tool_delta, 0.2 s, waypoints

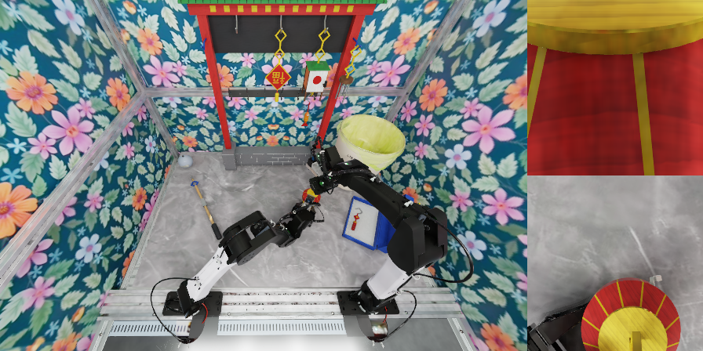R 224 651 449, -16 92 37, 91 -1 41, 5. L 212 780 428, 47 33 82, 87 0 -50, 49. Camera 799, 0 78 62, 100 0 0

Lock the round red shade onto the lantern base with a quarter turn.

R493495499515501465495 L500500500500500500495
